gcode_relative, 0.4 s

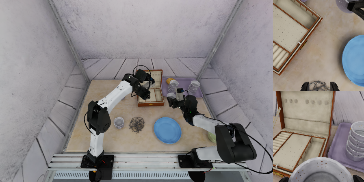R 399 -212 171, 89 34 -31, 35 -93 -2, 76. L 365 -20 218, 18 -51 -84, -78 -60 19, 26. Camera -121 50 851, 65 1 -76, 0 -100 -1

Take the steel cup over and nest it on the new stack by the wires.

T1 G91 G1 X-42.4 Y94.4 Z-10.4 A-0.3 B0.0 C11.1 S65.2
T2 G91 G1 X-0.6 Y0.8 Z-1.3 A0.1 B0.2 C-0.1 S26.3
